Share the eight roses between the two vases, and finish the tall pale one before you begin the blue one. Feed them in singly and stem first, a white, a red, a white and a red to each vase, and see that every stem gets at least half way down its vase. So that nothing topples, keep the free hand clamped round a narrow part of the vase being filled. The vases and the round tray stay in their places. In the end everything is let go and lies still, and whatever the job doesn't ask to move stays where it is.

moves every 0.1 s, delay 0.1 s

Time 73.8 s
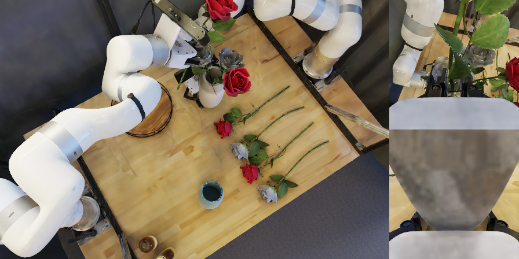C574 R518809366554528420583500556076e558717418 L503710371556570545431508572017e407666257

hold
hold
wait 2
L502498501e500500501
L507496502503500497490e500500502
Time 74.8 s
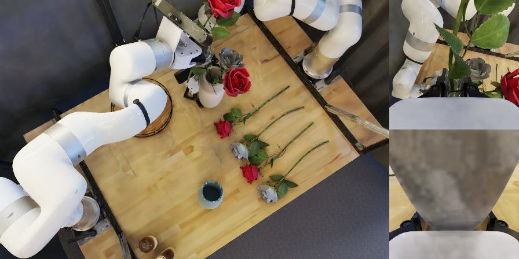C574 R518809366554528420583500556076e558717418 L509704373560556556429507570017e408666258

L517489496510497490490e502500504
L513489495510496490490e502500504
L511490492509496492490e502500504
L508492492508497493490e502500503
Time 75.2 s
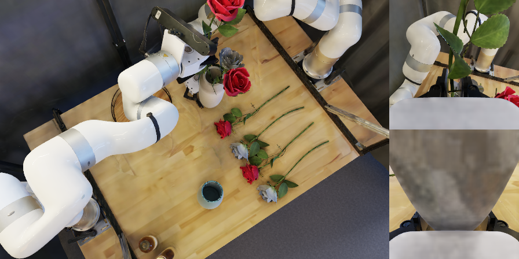C574 R518809366554528420583500556076e558717418 L514699372564539566426507567017e408666259

L504495493506498495490e501500503
L501499497503498497490e501500502
Le501500501
L502501498
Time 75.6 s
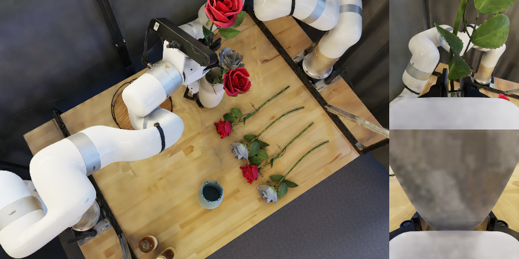C574 R518809366554528420583500556076e558717418 L515696370564530571424507565017e409666260

hold
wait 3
L500506499
L499512498501501499490
L497517500
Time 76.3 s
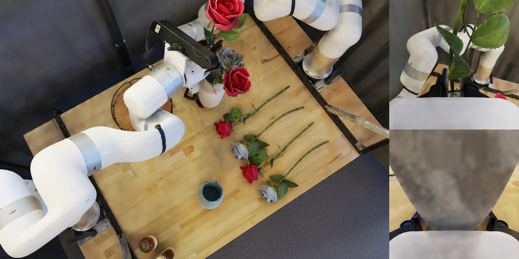C574 R518809366554528420583500556076e558717418 L517697368565528571425507566017e409666261

L489520507500498500490
L493516504
L498516498502500499490
L496515499503499498490
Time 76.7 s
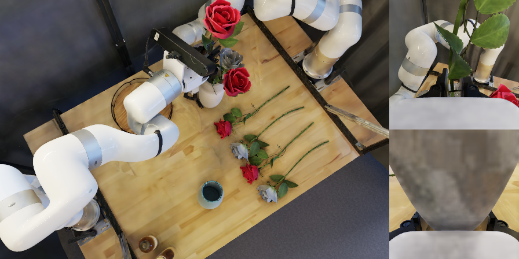C574 R518809366554528420583500556076e558717418 L515703369565526571425507566017e408666263

L496519497502500499490
L496517496502500499490
L495517498502500499490
L497517497502500498490
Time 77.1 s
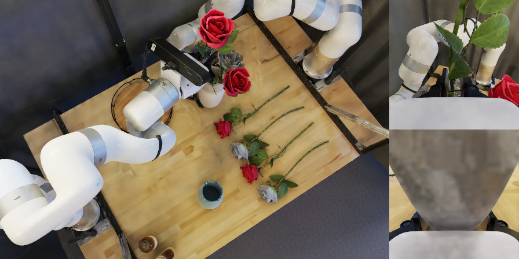C574 R518809366554528420583500556076e558717418 L514709367566520573425506566017e410666267

L496517497502500498490
L497518496502500498490
L497517498
L499519499501500499490
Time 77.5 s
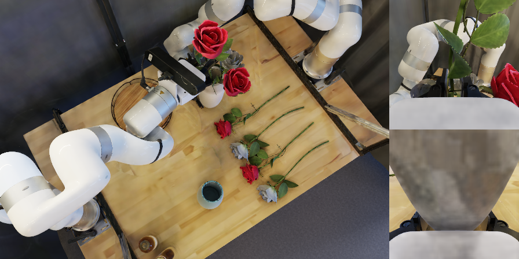C574 R518809366554528420583500556076e558717418 L512715366566516574425507566017e413667271

L500516499502500498490
L500519499502500499490
L500518498502501499490
L500518499501501499490
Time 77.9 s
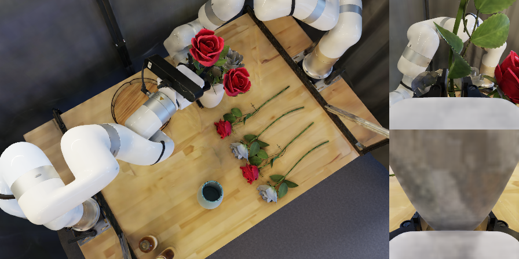C574 R518809366554528420583500556076e558717418 L512720365567510574426506567017e417669277

L498518500501500498490
L498517500502499498490
L499519501
L502518501501500500490
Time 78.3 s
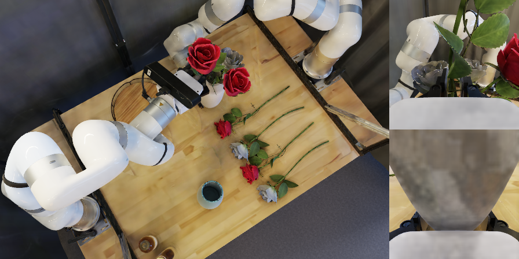C574 R518809366554528420583500556076e558717418 L511726365567507574425506566017e421671282

L502516502501500499490
L502517503501500499490
L501516502
L501515502500500499490
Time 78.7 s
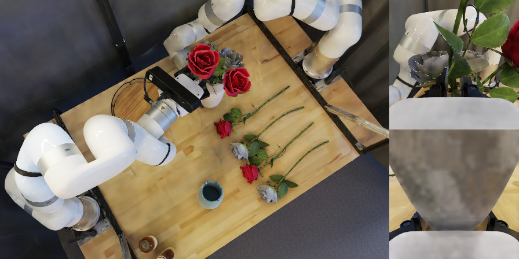C574 R518809366554528420583500556076e558717418 L512733366567504574426506566017e425675289

L501512502
L501512502501500500490
L501510501
L501509501500500499490
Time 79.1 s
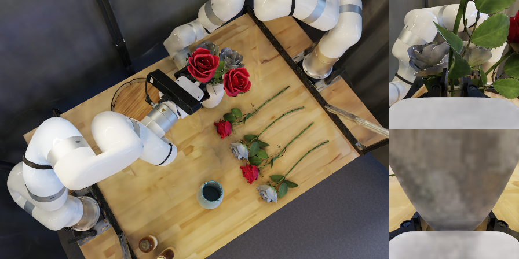C574 R518809366554528420583500556076e558717418 L512737366567503574426506567017e428678293

L501507501
L501507502
L502506502
L502506501
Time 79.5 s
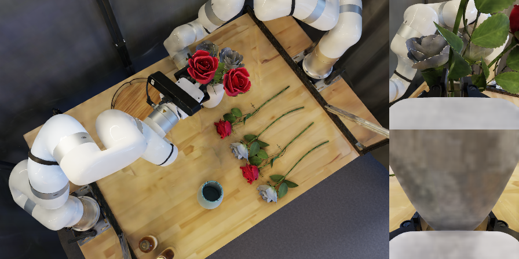C574 R518809366554528420583500556076e558717418 L513739367567502574426507567017e430680295

L501506501
L501505501
L501504501501500500490
L501503501
